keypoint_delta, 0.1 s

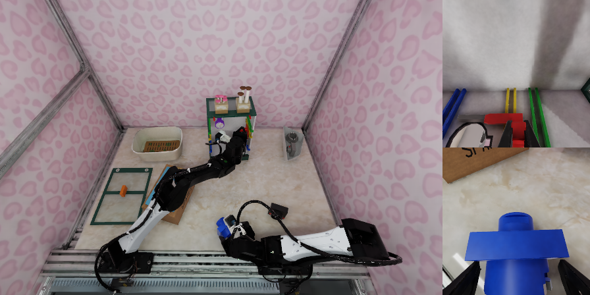R 39 837 253, -49 62 61, 78 0 62, 87. L 105 681 685, 24 1 97, 1 -100 0, 13. Camera 880, 0 77 64, 100 0 0

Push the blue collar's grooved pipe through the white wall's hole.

R500501500494500491499503499 L500500500500513500500487500
